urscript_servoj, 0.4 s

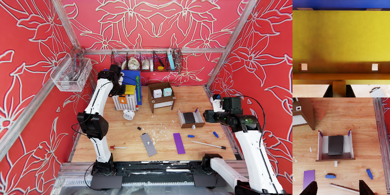R joints -1 51 67 -66 -2 -2, 228 -309 268, 64 0 -77, 0 -100 0, 59. L joints -9 107 118 -79 -1 -3, 411 244 264, 38 -3 -93, -9 -100 0, 14. Camera -153 63 862, 66 0 -75, -1 -100 -1
servoj([-0.0212, 0.8845, 1.1636, -1.1501, -0.0292, -0.0296]) # right
rq_move(93) # right
servoj([-0.1603, 1.8726, 2.0670, -1.3842, -0.0261, -0.0533]) # left
rq_move(217) # left

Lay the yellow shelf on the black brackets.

servoj([-0.1578, 1.8343, 1.9394, -1.2753, -0.0215, -0.0522]) # left
rq_move(255) # left
